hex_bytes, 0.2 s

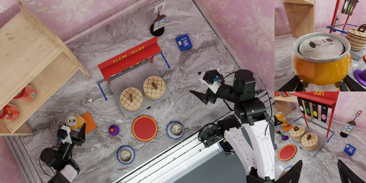R 236 902 198, -76 50 40, 46 -1 89, 78. L -271 1066 47, 34 18 92, 94 -13 -32, 66. Camera 1144, 0 98 18, 100 0 0

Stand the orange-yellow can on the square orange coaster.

8008008008008008002837988088037EB81280370A
